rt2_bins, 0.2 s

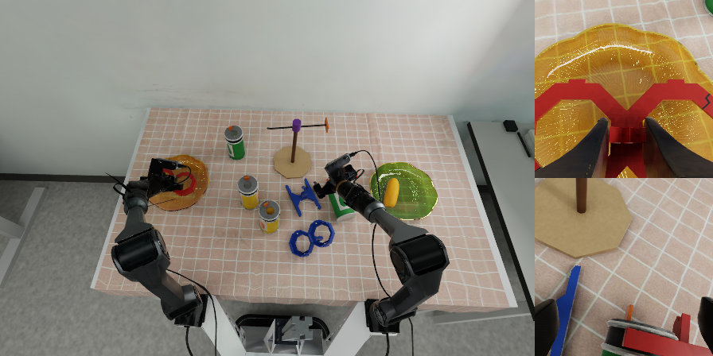R 432 -151 113, 69 18 -70, 47 -85 24, 97. L 407 414 118, 63 -11 -77, -18 -98 -1, 22. Camera -91 41 1034, 49 3 -87, 3 -100 -1

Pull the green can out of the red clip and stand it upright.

0 116 117 119 121 161 102 10 129 132 113 128 128 131 255
